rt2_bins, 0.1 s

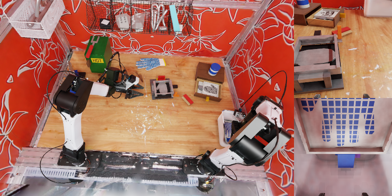R 137 -462 85, -25 4 -97, -9 -100 -1, 37. L 372 28 91, 4 -97 -26, -100 -4 -1, 43. Camera -118 -13 857, 50 1 -86, 6 -100 2

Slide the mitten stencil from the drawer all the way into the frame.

0 137 129 140 125 126 116 149 128 128 128 128 128 128 134
